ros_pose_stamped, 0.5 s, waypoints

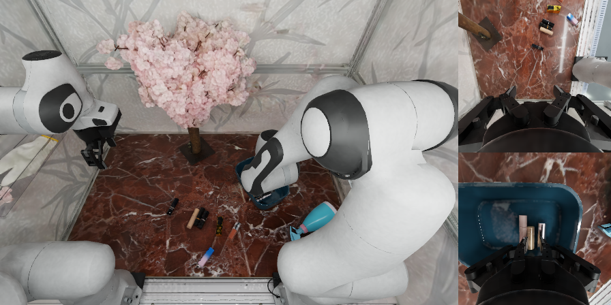R 369 -205 50, 0 1 -100, -88 -48 0, 27. L 333 311 329, 1 2 -100, -100 -2 -1, 85. Camera -117 -76 872, 65 0 -76, 0 -100 -1
right_pose: {position: {x: 0.3695, y: -0.2053, z: 0.0502}, orientation: {x: -0.860, y: 0.511, z: 0.002, w: 0.002}}
right_gripper: {position: 0.0270}
left_pose: {position: {x: 0.3330, y: 0.3110, z: 0.3287}, orientation: {x: -0.714, y: 0.700, z: 0.003, w: 0.008}}
left_gripper: {position: 0.0850}

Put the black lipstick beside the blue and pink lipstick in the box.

right_pose: {position: {x: 0.3498, y: -0.1653, z: 0.0987}, orientation: {x: -0.809, y: 0.588, z: 0.002, w: 0.001}}
right_gripper: {position: 0.0271}
